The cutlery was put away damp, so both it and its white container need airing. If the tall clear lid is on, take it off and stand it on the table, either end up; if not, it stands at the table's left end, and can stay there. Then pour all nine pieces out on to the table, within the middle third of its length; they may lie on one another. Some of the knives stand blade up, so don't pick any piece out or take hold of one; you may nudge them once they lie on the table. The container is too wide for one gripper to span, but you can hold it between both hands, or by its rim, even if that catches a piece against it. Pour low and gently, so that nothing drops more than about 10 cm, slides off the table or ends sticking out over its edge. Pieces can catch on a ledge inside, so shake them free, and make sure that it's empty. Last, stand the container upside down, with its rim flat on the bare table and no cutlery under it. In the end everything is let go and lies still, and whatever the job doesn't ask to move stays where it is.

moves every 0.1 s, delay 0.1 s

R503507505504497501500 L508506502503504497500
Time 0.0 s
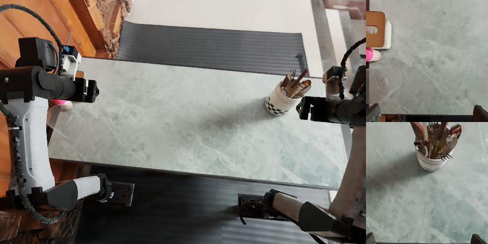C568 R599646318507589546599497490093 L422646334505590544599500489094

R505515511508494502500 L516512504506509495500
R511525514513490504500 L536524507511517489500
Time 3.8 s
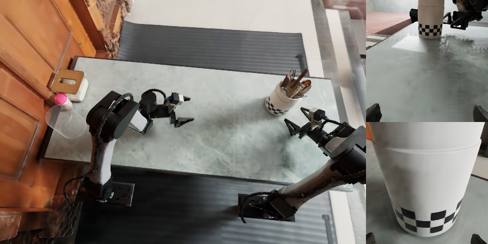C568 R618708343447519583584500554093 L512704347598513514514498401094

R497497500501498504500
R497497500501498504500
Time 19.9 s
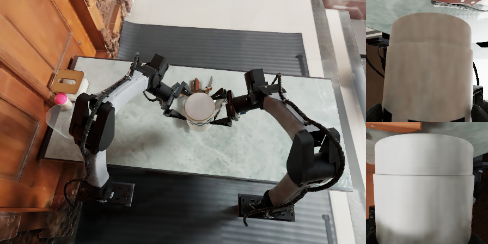C568 R524678334410544494509506401091 L509680336583544467541492591089

R483501481504495505500 L505490476501502493500
R480515464496493504500 L503505460493504496507
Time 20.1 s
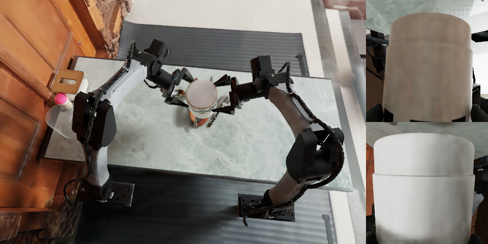C568 R525672340410543499508515401090 L510674342585544471539484591089

R483496480496494504500 L507485476494504496500
R487476502504495505507 L510466497502503492500
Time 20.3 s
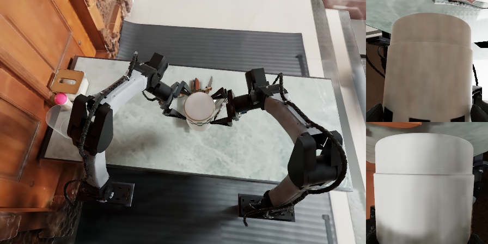C568 R523678332410544495509507401090 L508680334583545467540493591088

R487478502505495505500 L510467497502503492500
R486486496502494505500 L510476491499503492500
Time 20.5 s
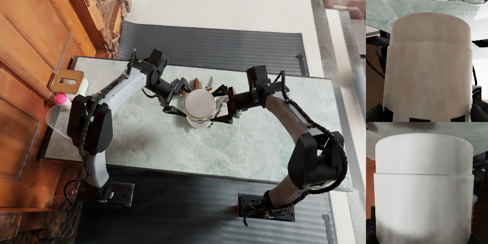C568 R523675334410544496509510401090 L509677336584545469540490591088

R486490494501494504500 L510480489498503493500
R486489494501494505500 L510480489498503493500
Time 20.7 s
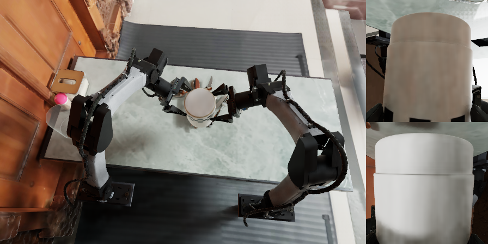C568 R524675335410544496509510401090 L509676336584545469540489591088

R486489494501494505500 L510480489498503493500
R486490494501494505500 L510480489498503493500
R486490494501494505500 L509480489498503493500
R484490484500494504500 L507481480498503494500
R482491474499494503500 L504482470497502495500
R480493460497494502500 L501484456496502497500
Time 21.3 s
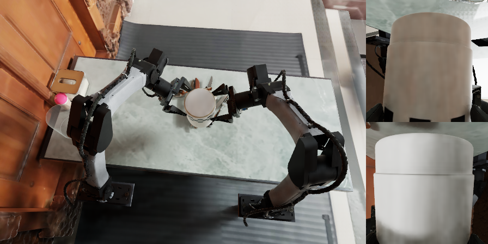C568 R523675334410544496509510401090 L508677336584545469539490591088

R479493452497494501500 L499485448495501498500
R479493455498494500500 L499485451497501498500
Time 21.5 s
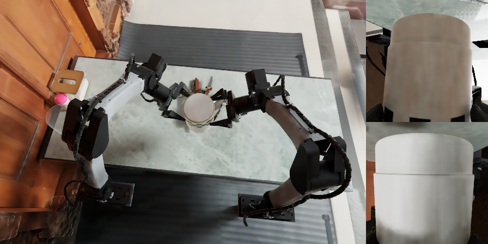C568 R522675328410544494510506401090 L507677330583545468539493592088

R479500458499494500500 L499492454497500499500
R480508459499494500500 L499499456497500500500
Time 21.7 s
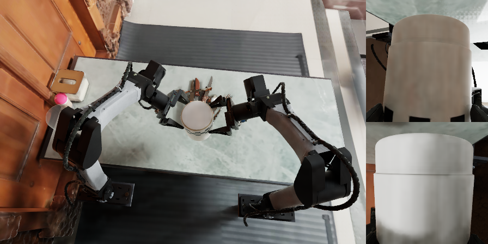C568 R521675321411545492510503401090 L506677322583546468539495592088

R481511463499495500500 L500502460
R482518470500495500500 L501509467498500499500
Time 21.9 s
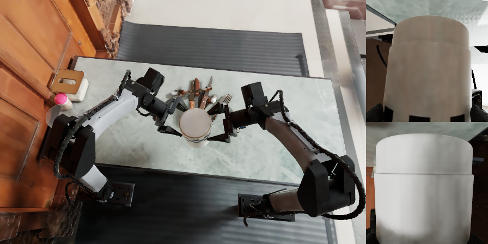C568 R519677314412547490511500401090 L504679315582547467538498592088

R483523477502495501500 L503514474500500497500
R484526482503495502500 L504517479501500496500
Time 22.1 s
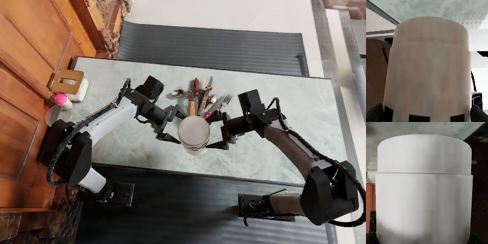C568 R518681309413548488512497401090 L503683310581549466538501592088

R486516489504496503500 L506506487502501495500
R487509497506496504500 L507500495503501494500
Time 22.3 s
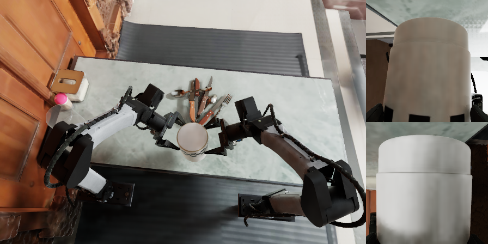C568 R517687305414549487513495401090 L502689306580549465538504593088

R488508502507496504500 L508498500504501493500
R488505502506496504500 L508496499503501493500
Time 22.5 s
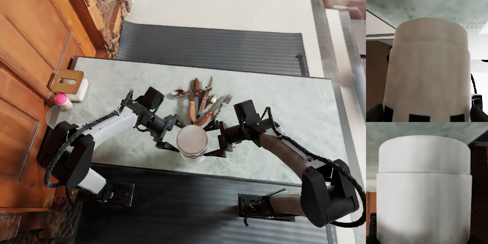C568 R517689305414549487512496401090 L502691306580550466538503593087

R489508501504496503500 L507499499502501494500
R490509501503497503500 L506500499501501495500
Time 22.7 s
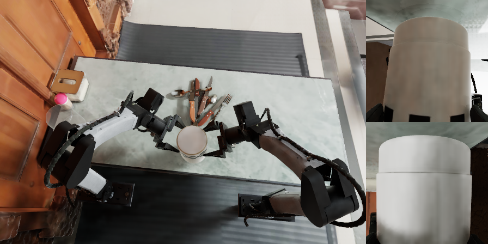C568 R517691305414549488512498401089 L502692306580550467537502593087

R491510501502497502500 L506501499500501495500
R493509500501497502500 L507500498500501496500
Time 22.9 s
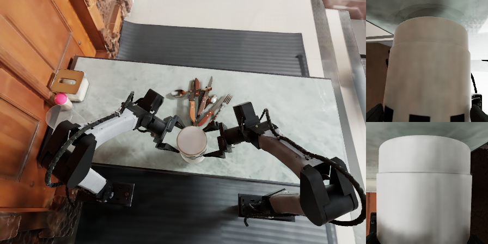C568 R517692305414549488512498401089 L502694306580550467537501593087

R495508500501497501500 L507498498500500496500
R496507499501497501500 L508497498500500497500
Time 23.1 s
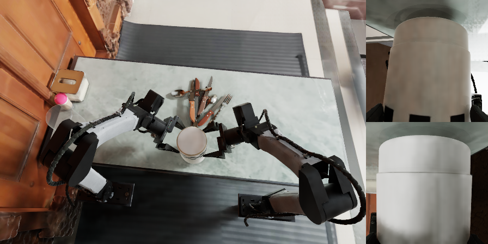C568 R517693305414549488512498401089 L502695306580550467537501593087

R498508499 L508497498
R499509499500498500500 L508498499499500498500
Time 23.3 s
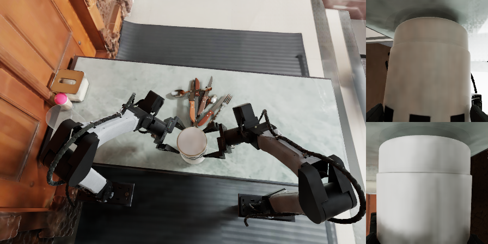C568 R518694305414549488512498401089 L502696306580550467537501593087

R499509499 L507498498
R497507498 L506496498498500498507
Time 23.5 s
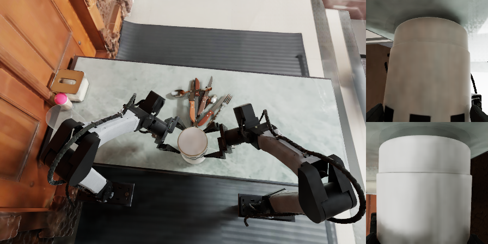C568 R518695305414549489512498401089 L503697306580551468537501593087

R496506498 L505496497
R496506498500497500500 L505496497
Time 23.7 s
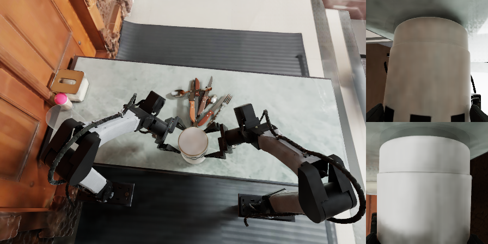C568 R518695305414549489512498401089 L503697306580551468537502593087

R496506498500497500500 L505496497
R496506498500497501500 L505496497
R496506498500497501500 L505496497
R495506498500497500500 L505496497
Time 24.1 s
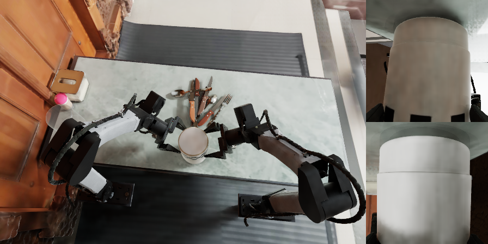C568 R518695305414549489511498401089 L503697306580551468536502593086

R495506498500497501500 L505496497
R495506498500497501500 L505496497
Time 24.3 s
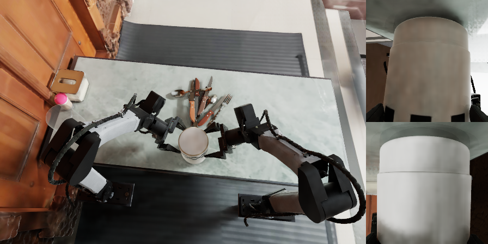C568 R519695305414549489511498401089 L503697306580551468536502593086

R497504498500497501514 L503496498500501497514
R499502499500496501505 L501497499500501497507
R506500499500496501500 L494495501499501497505
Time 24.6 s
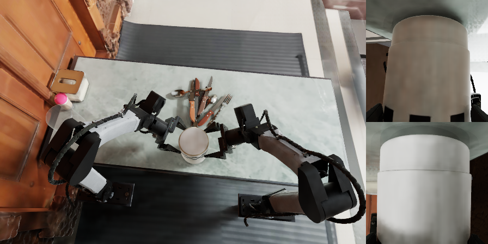C568 R518695305414549489512499401092 L504696307580550468537500593090

R512498500499497500500 L485494501497501499500
R522490500498497500500 L475486504497501499500
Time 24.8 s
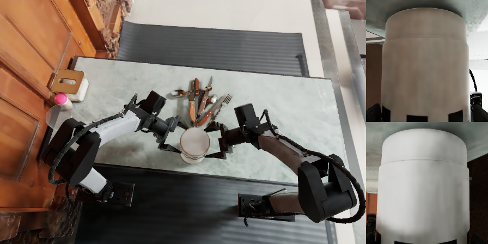C568 R519695305413549489513500401093 L504696307581549469537498593093

R529483501498497500500 L468478507496501500500
R528474498498496500500 L468470502496501500500
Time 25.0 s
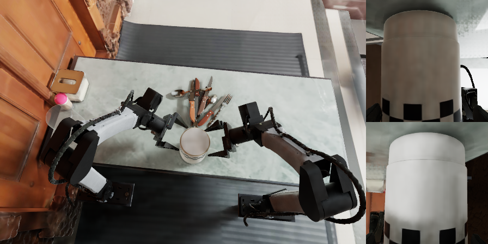C568 R523693307413549490512501401093 L501694310582549470536497593093

R523469493497495500500 L471465496495502500500
R513479487495495500500 L480474487493503500500
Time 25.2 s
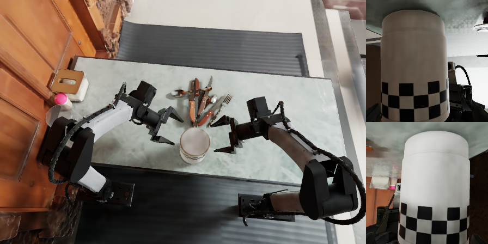C568 R528688310413549492511503401093 L496690314582550471535495593093

R506488486495495500500 L487481485494503500500
R502496486495496500500 L491488484494502500500
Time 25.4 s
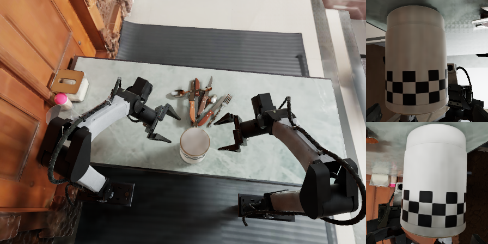C568 R530685310413549491512503401093 L494688315582550471536496593093

R500496490496497501500 L493490487495501500500
R500496494497498501500 L495489490496500499500
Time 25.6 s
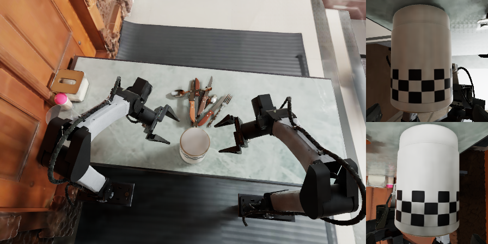C568 R530685307414549488514501401093 L493687313581550468538498593093

R499496496 L495489491496500499500
R499496496 L496489492496500499500
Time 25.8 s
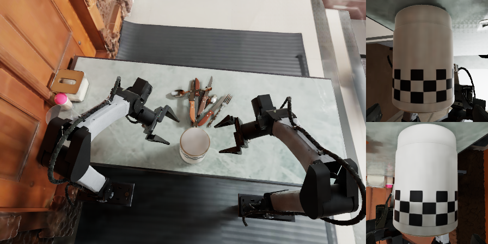C568 R530685307414549488514500401093 L493687313581550468538498592093

R499496497 L496489492496500499500
R500496497 L496489493497499499500
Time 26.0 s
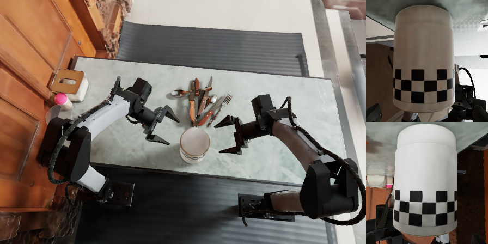C568 R530685307414549488514500401093 L493687313580550468538498592093

R499496497 L496489493497499499500
R499496497 L496490493497499499500
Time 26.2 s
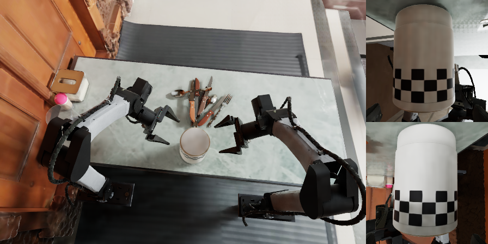C568 R530685307414549488514500401093 L493687313580550468538498592093

R499496497 L496490493497499499500
R499496497 L496490493497499499500
R499496497 L496490493497499499500
R499496497 L496490493497499499500
R499496497 L496490493497499499500
R500497498 L496492493496499499500
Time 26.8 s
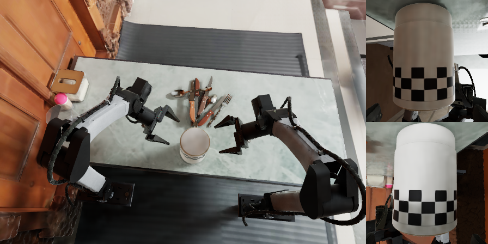C568 R530685307414549487514500401093 L493686312581550468538497592093

R500498498 L497496494496500500500
L498500495496500500500
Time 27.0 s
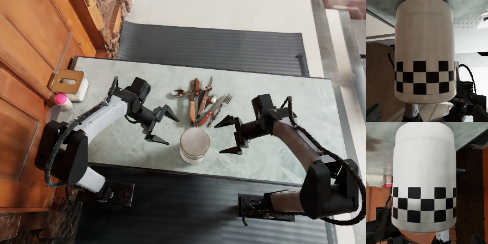C568 R530684306414549487515500401093 L493684312581549468538497592093

L498501497497500500500
L499501498
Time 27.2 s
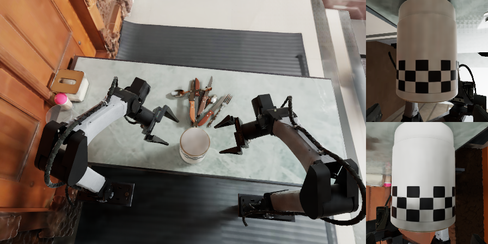C568 R530684306414548486515499401093 L493684311581548467538499593093

L499501498
L499502498
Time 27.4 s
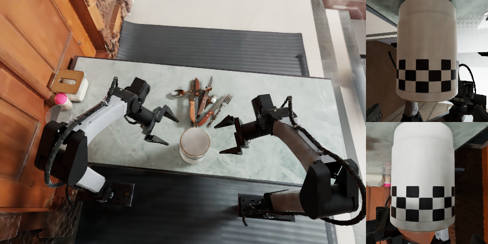C568 R530684306414548486515499401093 L493684311581548467538499593093

L499502498
L499502498
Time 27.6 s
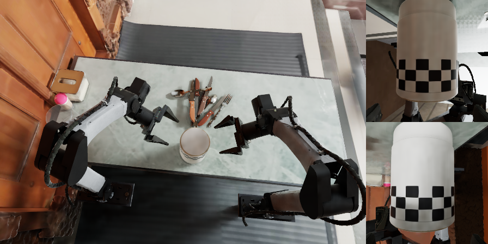C568 R530684306414548486515499401093 L493684311581548467538499593093

L499502498
L499502498
L499502498
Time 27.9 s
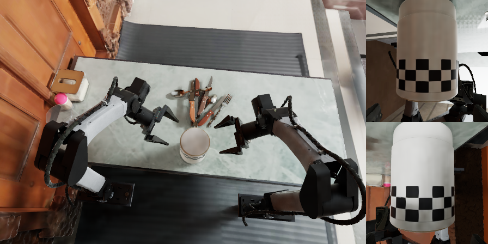C568 R530684306414548486516499401093 L493684311581548467538499593093

L499502498
L499502498
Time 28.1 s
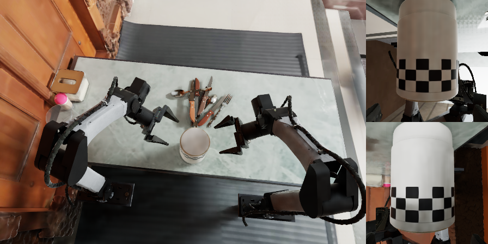C568 R530684306414548486516498401093 L493684311581548467538499593093

L499502499
L499502499
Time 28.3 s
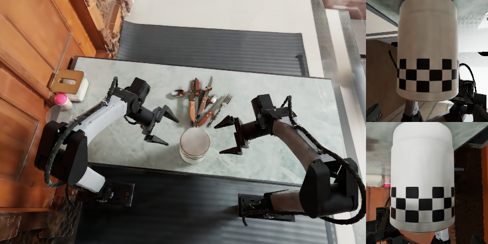C568 R530684306414548486516498401093 L493684311581548467538499593093

L499502499
L499502499
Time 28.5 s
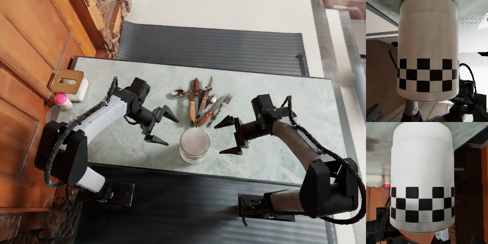C568 R530684306414548486515498401093 L492684311581548467538500593093

L499502499
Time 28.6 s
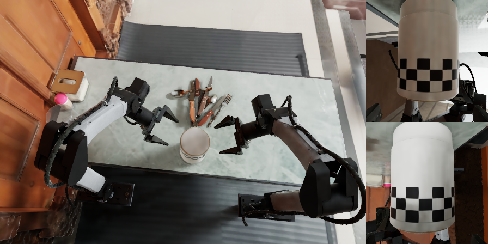C568 R530684306414548486515498401093 L492684311581548467538500593093

done
